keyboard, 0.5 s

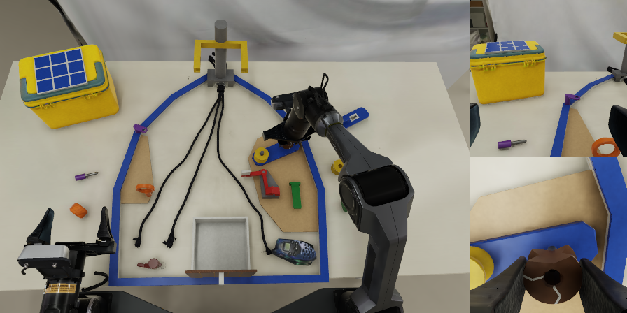R 187 795 426, -2 100 9, 98 0 20, 38. L -288 655 171, -6 9 99, 100 3 5, 99. Camera 857, 4 90 42, 100 -5 0

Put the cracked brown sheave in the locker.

R> a42 r14 s35 q13 x5
